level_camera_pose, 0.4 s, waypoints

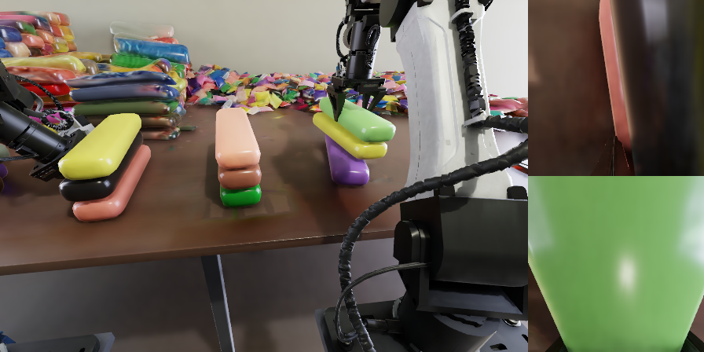R 213 163 568, 1 100 0, 99 -1 15, 70. L -353 245 424, 38 83 40, 90 -44 5, 1. Camera 265, -1 51 86, 100 1 0
R553541392501600500599499515070 L412561356538583540590456505001

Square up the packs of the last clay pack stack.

R551541392500600498598500518065 L416560357542582539589454501002
